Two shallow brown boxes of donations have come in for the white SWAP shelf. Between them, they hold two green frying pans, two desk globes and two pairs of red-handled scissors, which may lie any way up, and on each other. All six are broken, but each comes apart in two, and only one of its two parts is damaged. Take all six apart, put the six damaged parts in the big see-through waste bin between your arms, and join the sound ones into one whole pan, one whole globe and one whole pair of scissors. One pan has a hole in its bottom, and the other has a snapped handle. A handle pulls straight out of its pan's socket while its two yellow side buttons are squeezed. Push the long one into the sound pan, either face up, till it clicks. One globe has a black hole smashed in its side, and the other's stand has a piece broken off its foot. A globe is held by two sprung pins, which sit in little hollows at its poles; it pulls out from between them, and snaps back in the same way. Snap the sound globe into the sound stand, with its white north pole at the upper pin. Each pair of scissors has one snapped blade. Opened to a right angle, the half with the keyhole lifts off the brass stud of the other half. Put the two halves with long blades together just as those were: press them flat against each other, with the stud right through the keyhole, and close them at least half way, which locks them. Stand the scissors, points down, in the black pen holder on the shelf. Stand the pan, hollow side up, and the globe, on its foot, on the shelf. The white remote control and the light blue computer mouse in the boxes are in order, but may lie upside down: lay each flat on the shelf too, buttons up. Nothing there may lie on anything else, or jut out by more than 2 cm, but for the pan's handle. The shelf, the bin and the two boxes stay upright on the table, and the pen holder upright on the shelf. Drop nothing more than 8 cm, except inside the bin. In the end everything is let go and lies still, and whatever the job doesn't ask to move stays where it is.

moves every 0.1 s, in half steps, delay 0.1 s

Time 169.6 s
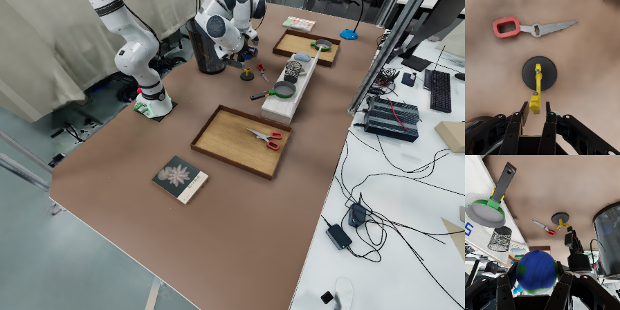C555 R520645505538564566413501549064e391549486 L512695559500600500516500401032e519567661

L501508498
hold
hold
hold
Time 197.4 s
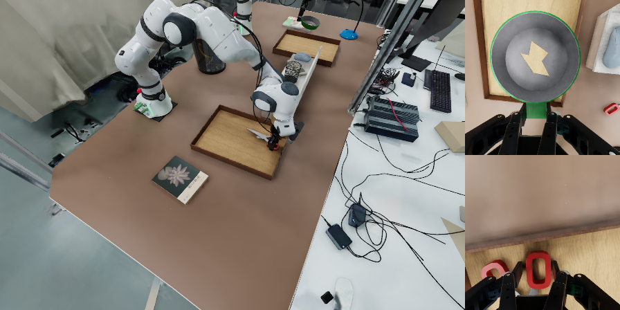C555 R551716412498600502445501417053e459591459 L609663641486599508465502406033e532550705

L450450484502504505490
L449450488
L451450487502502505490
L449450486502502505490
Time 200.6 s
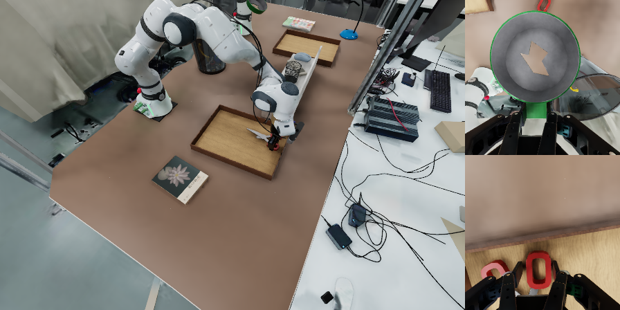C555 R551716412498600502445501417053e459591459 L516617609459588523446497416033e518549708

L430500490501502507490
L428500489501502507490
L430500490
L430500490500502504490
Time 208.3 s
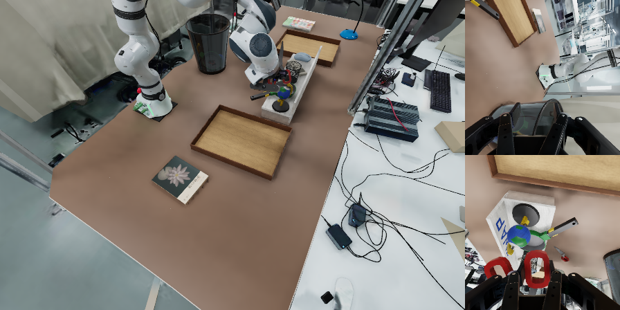C555 R546653466528574561406508533041e426557470 L518635571430545445452413490058e522549705

R493464558528524511490 L557526471467492496500
R494468561529524513490 L554530472467492496500
R493470563529522513490 L553532471466492498500
R493474563529520513490 L552536473469492497500
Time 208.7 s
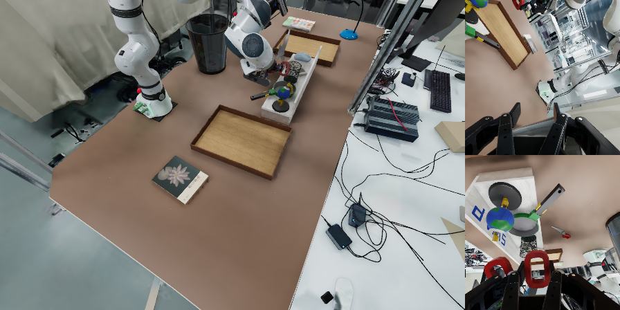C555 R545647479533564570413491549041e421555473 L529640565435532431450414508058e528550698

R493476563529522513490 L552538473469490497500
R494480567529522513490 L552538473469488495500
R494484567529520513490 L551540475468488494500
R494488567531520514490 L546540475472488494500
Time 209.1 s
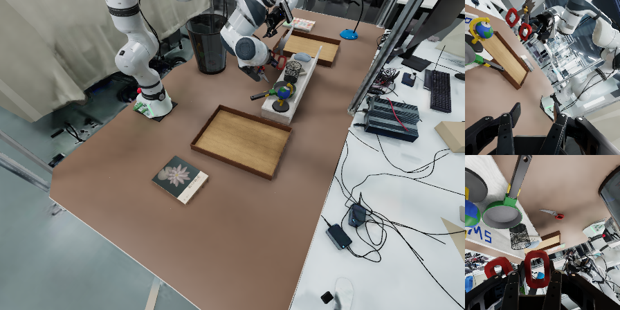C555 R543643492537552577424470558041e417553475 L540648560441517421445420523058e535554688

R494490566530520516490 L546536477474488495500
R495492568530518516490 L539532478476490494500
R494492572530514516490 L533528480478490495500
R495492570530514516490 L519522473486492496500
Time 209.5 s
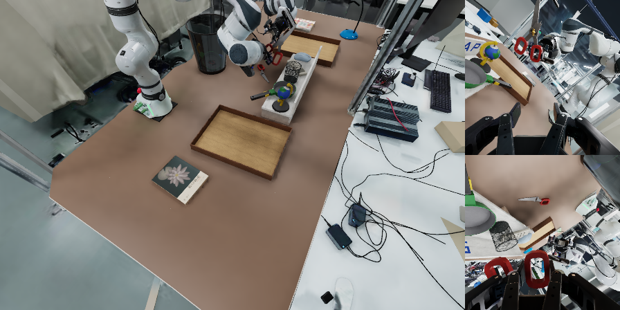C555 R542642507541540582437448558041e415552478 L549655556449504414439428533058e542559679

R494492567532514517490 L507516470491494496500
R495490568532512517490 L496506470
R494492567532510517490 L492506474
R496492566533510519490 L495504487
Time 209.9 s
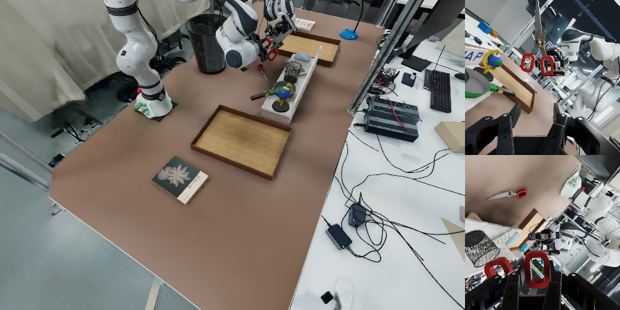C555 R540642521544527585450428549041e415552480 L550657551452500413437431535058e545563674

R497494569533510519490 L499502493
R496494566532508517490
R498494558528506515490
R501494531518504508490
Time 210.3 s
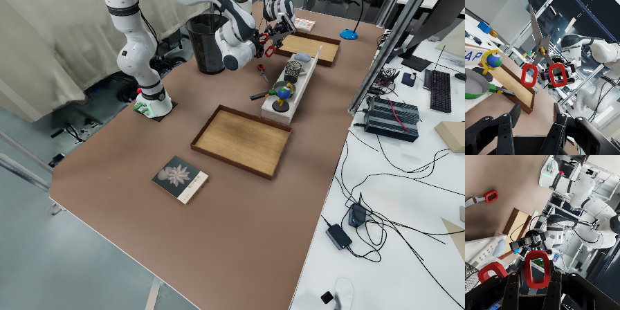C555 R538641535546514588464413533041e417553481 L549657549452500412436431535058e545563673

R502494525515502507490
R501492527516502507490
R499496530515502507490
R503496523511502505490
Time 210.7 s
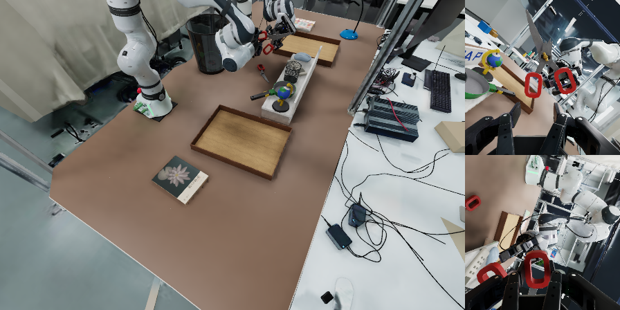C555 R538641542546508588471407523041e420554482 L550657549452500412436431535058e545563673

R502492516509502504490
R502494516509502504490
R502496514507502503490
R503494512508502501490
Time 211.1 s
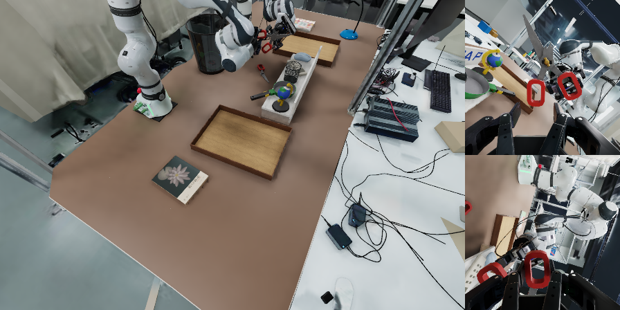C555 R537641546547505588475405518041e421554483 L550657549452500412437431535058e545563673

R501494512508500501490
R501496513510500502490
R502496510507502503490
R505494504
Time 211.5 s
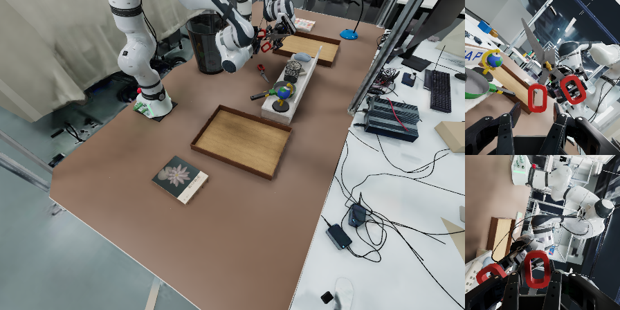C555 R537641548547501588478403513041e422555483 L550657549452500412437431535058e545563673

R504494502
R503492499
R503492497
R501496498
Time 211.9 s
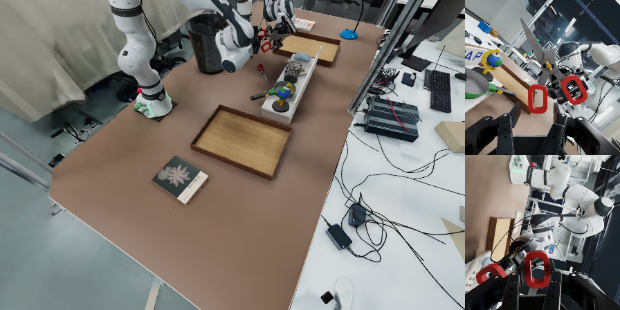C555 R537641549547501588478403512041e422555483 L550657549452500412437431535058e545563673

hold
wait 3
L494500489498500499495
L487500476498500499495
L482500468
